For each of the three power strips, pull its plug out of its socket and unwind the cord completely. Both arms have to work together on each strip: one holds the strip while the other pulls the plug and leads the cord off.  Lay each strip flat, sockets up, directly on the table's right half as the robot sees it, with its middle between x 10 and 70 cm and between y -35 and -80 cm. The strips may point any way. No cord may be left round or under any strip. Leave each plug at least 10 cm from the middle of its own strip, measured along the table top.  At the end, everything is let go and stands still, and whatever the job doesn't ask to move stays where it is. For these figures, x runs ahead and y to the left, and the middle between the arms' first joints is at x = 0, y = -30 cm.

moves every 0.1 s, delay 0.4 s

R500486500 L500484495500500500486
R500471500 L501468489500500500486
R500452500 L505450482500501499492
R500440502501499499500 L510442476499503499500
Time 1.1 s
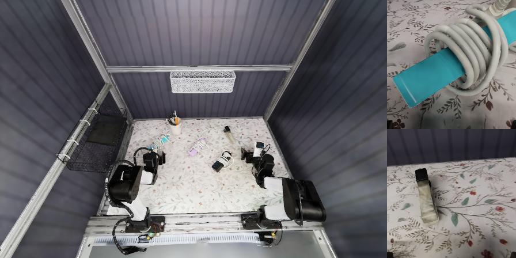C551 R587701372492530595599510505094 L430718375485546588599511511094

R500451497496497499460 L529460469494509496500
R500467493491495498460 L545478465490513493500
R498484488487492497460 L564498463487519490500
R498491485486490496467 L574507462486523488500
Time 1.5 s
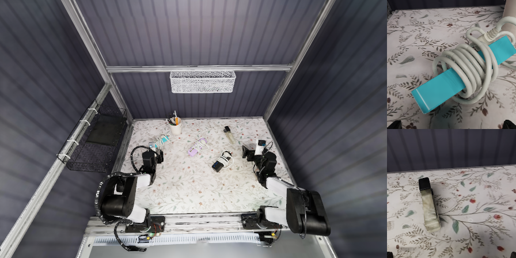C551 R587690372492527596599510506094 L431705372485541590599510511080

R496491484487488496476 L580510462487525487500
R495487484489487496492 L582508463488525485500
R494484484490486495500 L583505463490524484500
R493483483490486495500 L582501464491524484500
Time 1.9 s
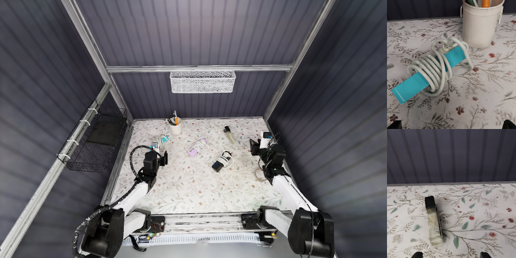C551 R588676372489530595599508509038 L447695363503544590600504495080

R493482482491486495500 L583500466492524483500
R493482481491486496500 L584498468492524483500
R493483481491486496500 L585494471494523481500
R493483481490486496500 L586489474496523480500
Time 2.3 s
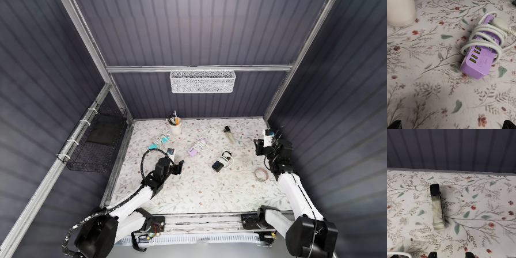C551 R589672369482540590598505517023 L475699350535552578593489466080

R492486483490486496500 L571496481498518481500
R493489483489486497500 L558502486499514483500
R493493483490487497500 L539509493501509486500
R494493484491488498500 L528513497502506489500
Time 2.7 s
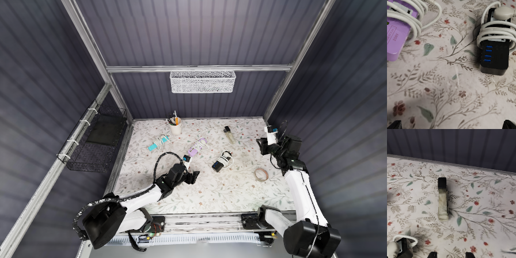C551 R589665365476548585596502527023 L500705338559555559579474445080

R493497486493491499500 L517504499503504491500
R493499490496494501500 L510496499503502493500
R494501492497495501500 L507489500503501494500
R495499495499496501500 L506490499502501495500
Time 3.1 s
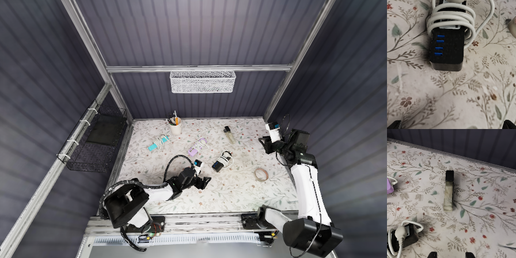C551 R588659362470555578593500536023 L516712333572551547567463436080

R496497496499497501500 L504495498501501497500
R496496498 L503497498
R497496499 L502499498
R498497499
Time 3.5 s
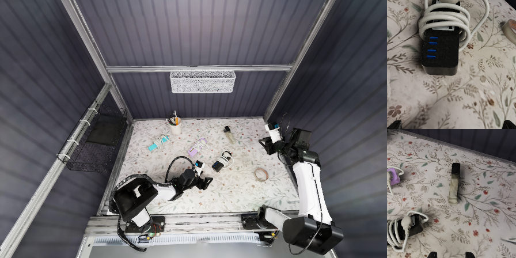C551 R588660360467559574592500540023 L518713333576546547564461434080

L500501498
L500502499
hold
hold
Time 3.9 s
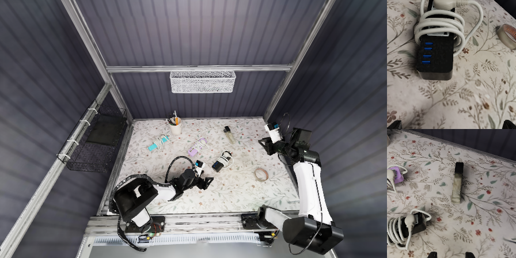C551 R587659359466560573591501542023 L519712333577544547563460434080

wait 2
L504504509
L509508518501501499500
L516510530
L523505539504501495500
L519494532505501494500
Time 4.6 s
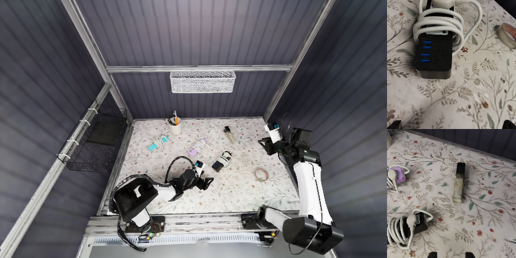C551 R587659359465559572590501543023 L520712333577544546563460433080

L524495527506502495500
L526497523505502496500
L527499523505501497500
L523501520504501498500
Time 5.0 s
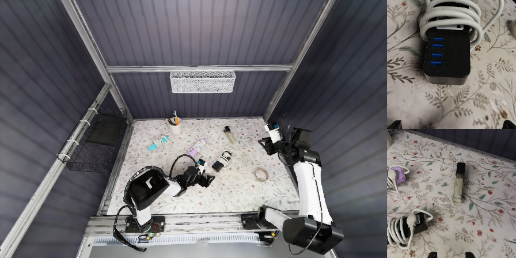C551 R587659359465559572590501543023 L523720339577546544563458435080

L519500516503500498500
L518499515503500499500
L517499513503500499500
L512500509
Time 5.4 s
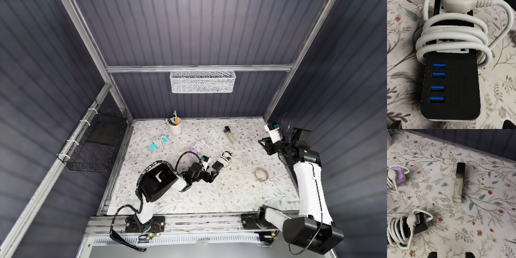C551 R587659359465559572590501543023 L530722346578543545561458433080

L510501507
L508503506
L509504507
L510506507
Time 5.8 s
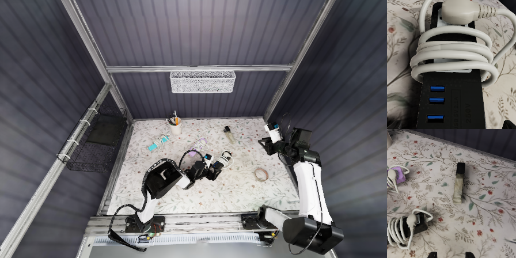C551 R587659359465559572590501543023 L535722349579541545560458432080

L509507507
L508508505
L504508504
L502509502498499503500
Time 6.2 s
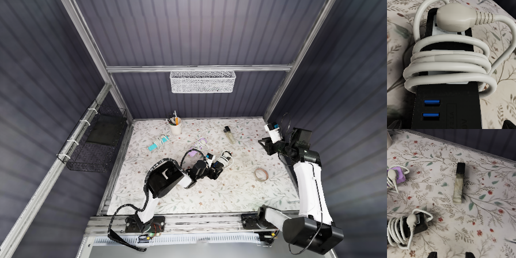C551 R587659359465559572590501543023 L537722351580540545559458431080

L501509502498499503460
L500509502498499503460
L501507502499499502460
L501505502499499502460
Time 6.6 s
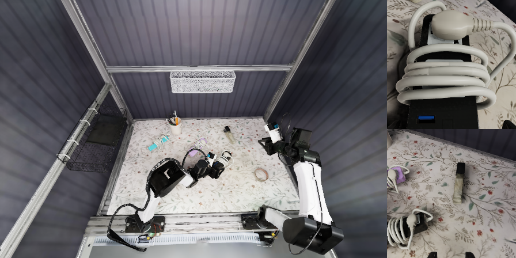C551 R587659359465559572590501543023 L539722352581538545559458431080

L501505502499500502460
L501505501499500502460
L500504500
L499504499
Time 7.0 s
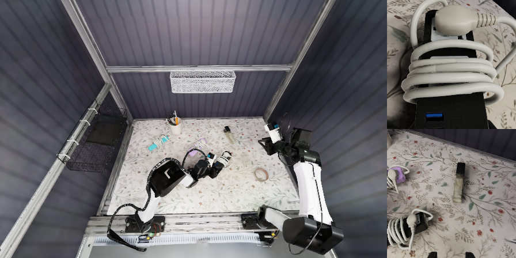C551 R587659359465559572590501543023 L539723352580539545560459431049

L499504499
L499504499
L499504499
L499504499
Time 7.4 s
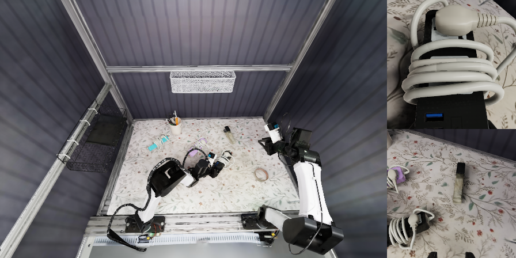C551 R587659359465559572590501543023 L540723353580540545560459431049

L499504499
L499504499
L498504499
L499504499
L499504499
L499504499
L499503499
R499500500 L497486497
L496469494
R493500499500499500500 L488447493503500505490
R487499498 L479428492507500507490
R475499495500497501500 L462412497516501511490
R465499491500497501500 L450401504525503514490
R457499488500496501500 L438401509531504518490
R455502487499497501500 L428409513534503522490
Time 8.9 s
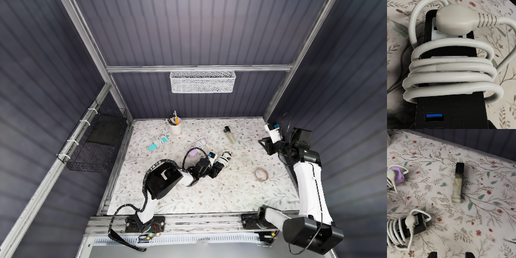C551 R586659359465560573591501542023 L537721350576549543563462433049

R450504487498498501500 L428421512533503524490
R446506487498499501500 L433427509532504525490
R436505486498498501500 L444430508529504521490
R430503486499499501500 L453428510529504516490
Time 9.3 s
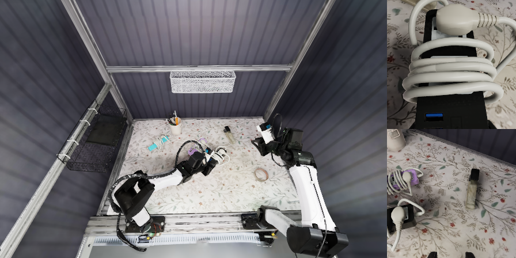C551 R574657357460558571587499549023 L523699348567556549565486426049

R432502488499500501500 L468432511526504509490
R436502491499502501500 L478438511523503503490
R448501497499504501500 L489445510519502498490
R455495499501504502500 L495448510517501494490
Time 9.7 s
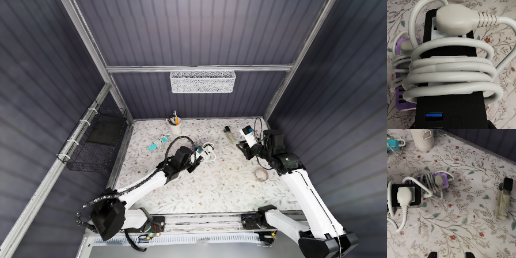C551 R552657351453559565581499559023 L501688349551564557560521423049

R475492503502505502500 L500447511517500491490
R490492505502505502500 L502445513517499488490
R499494506502505502500 L503443513517498487490
R500496505502504502500 L504443514517498486490
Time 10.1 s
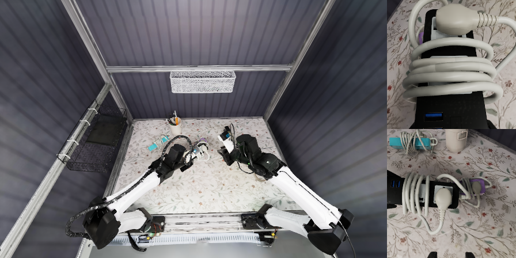C551 R528659345448562559576500565023 L494684348544567560552535422049

R500497503501503502500 L504443514517498486490
R500498503 L505447513516499487490
L506458511513499489490
L506473509509500492490
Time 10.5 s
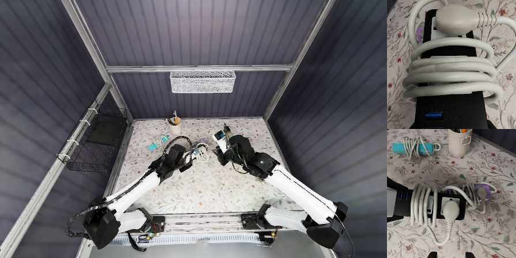C551 R524658345449561561577500564023 L493685348543568559550537422049

L505487507505500495490
L504494504503500497490
L503497503
L502500501
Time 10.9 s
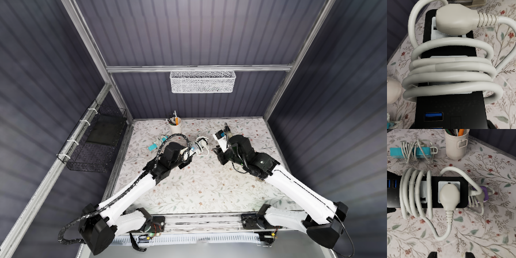C551 R524657346450559563578501562023 L493673350547557567554541426049

L501502500
L501504499
L500504499
L500505499
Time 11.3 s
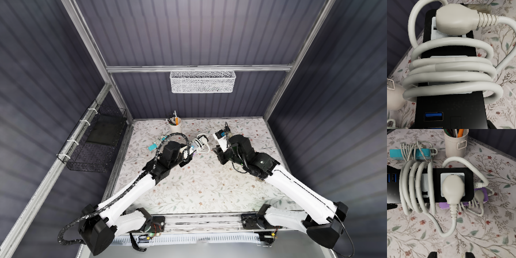C551 R524657346450559563579501562023 L493670352549553569556542428049

L500505499
L500505499
L500504499
L499504500
R497506505501499500500 L499504499
R494511510502498500500 L500504499
R490517516504497500500 L500504499
R488520521505496501500 L499504500
R485517522505496501500 L499504500
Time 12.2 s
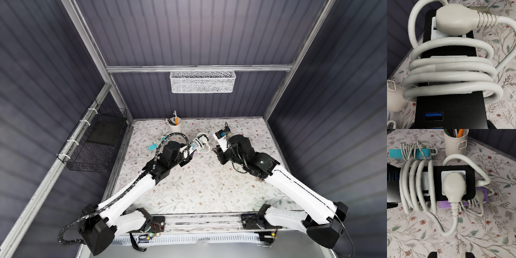C551 R524657346450559563579501562023 L494669352549552570556542429049

R483511521505496502500 L500504499
R484504517504496502500 L500504499
R487502513504497502500 L500503500
R490502511503498502500
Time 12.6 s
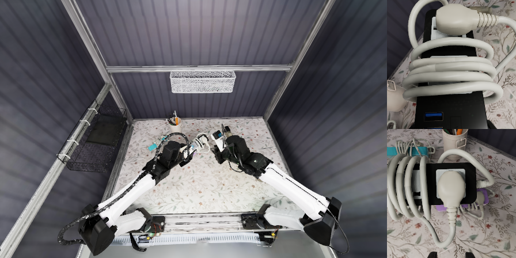C551 R522664351450559564578499562023 L494669352549552570556542429049

R491502509502498501500
R493504508
R494504507
R494503507
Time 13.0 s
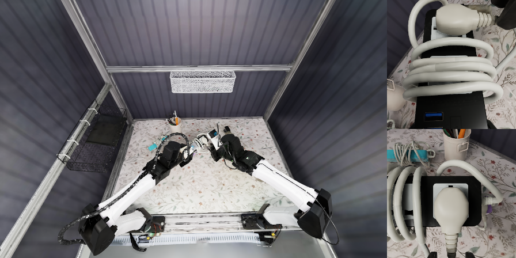C551 R518667356448557564577499563023 L494670352549553569556542428049

R493502507
R494501507
R495499505
R497496503
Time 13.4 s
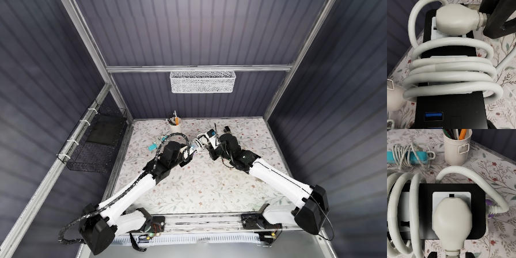C551 R516669358448556564577499564023 L494670352549553569556542428049

R498495502502498501477
R498495502502498501477
R498495501502498501488
R498495501502499501488
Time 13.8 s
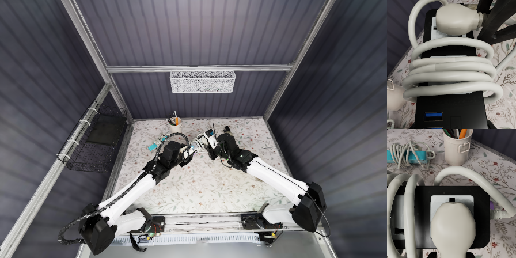C551 R515671359448557564577499564023 L494670352549553569556542428049

R498495501502499501488
R498496501
R498496501
R498496501
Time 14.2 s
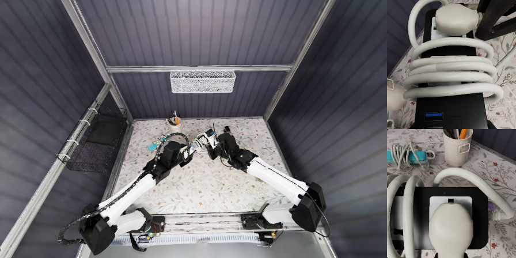C551 R515671360448557564577498564013 L494670352549553569556542428049

R498496501
R498497500
R498497500
R498497500
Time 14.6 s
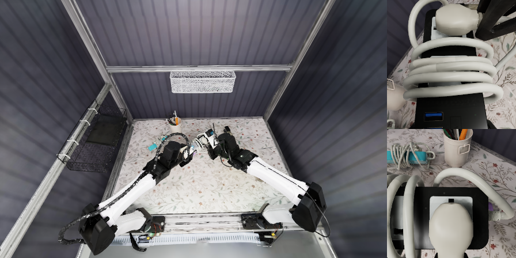C551 R515670360448556564577498564013 L494670352549553569556542429049

R499497500
R499497500
R499497500
R499497500
R499498501
R499498501
R499497501
R499498500
R499498501
R500495500
R501493499
R502490497502500502490
R503486496505500503490
R504482495509501505490
R506478494512502507490
R507475493516503507490
R506471494519504507490 L498501500
R505469495521505506490 L497503500
R504467496523505505490 L496504501
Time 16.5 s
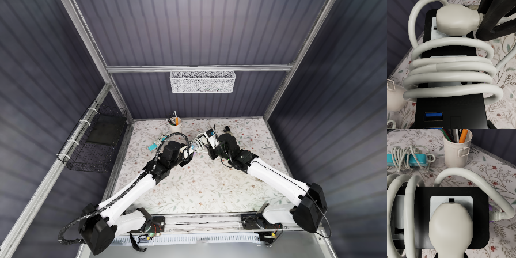C551 R515670360447554566577498564013 L494670352549552569556542428049

R504466496523505504490 L495505502499497501490
R505465496523506503490 L495506502498497501490
R504464496522505503490 L495506502498496501490
R504463496521504503490 L494507502498496501490
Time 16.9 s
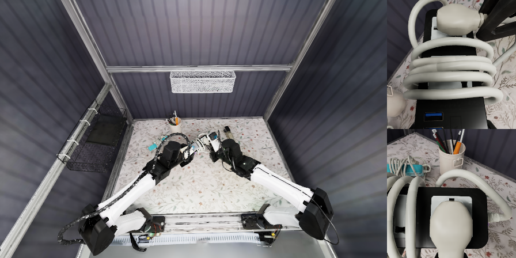C551 R517669358447544573579494561012 L495669351552551568554542427049

R504462495517501505490 L494507502498496501490
R503461495514498508490 L494507502497496501490
R503462494510495510490 L494508502497496502490
R502461493507493512490 L493508502497496502490
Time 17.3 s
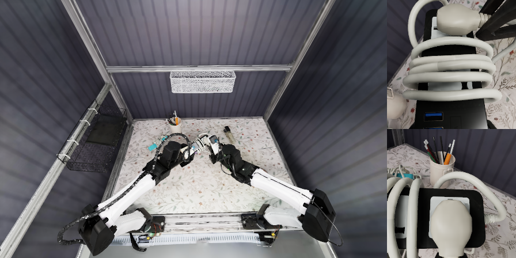C551 R518668358451535580582486556012 L496668351553551568553543427049

R501461492505492514490 L493508502498497502490
R500462491504491516490 L493508502498497502490
R500462491504492514490 L493508502498497503490
R501463491506494512490 L493509502498498504490
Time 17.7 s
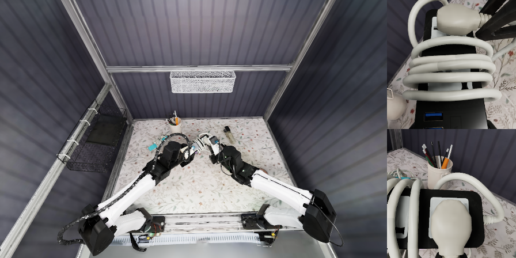C551 R518667358451532581582485556011 L496668351553550568554542427049

R501464491507496510490 L493508502499498504490
R501464491507497509490 L493508502499498504490
R502465492507498509490 L493508502499498504490
R502464492508498509490 L493508502499498505490
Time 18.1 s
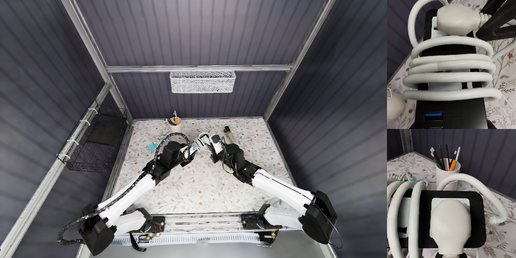C551 R518667358445532577579492560011 L496667351553550568556540427049

R502466492507498508490 L492509502499498505490
R500469493507498508490 L491511502498498505490
R499473494506498507490 L490514503498497506490
R498477496506498506490 L489516503497497507490
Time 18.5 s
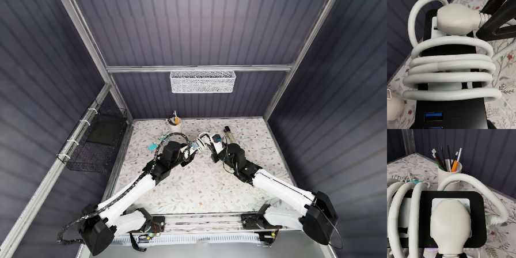C551 R518666358444531576579493561011 L497667351554549568556540427049

R498479496506498505490 L489517503497497507490
R498480496505498505490 L489518503497497507490
R498482497505498504490 L489519503497496508490
R497485498505498504490 L488520502496496508490
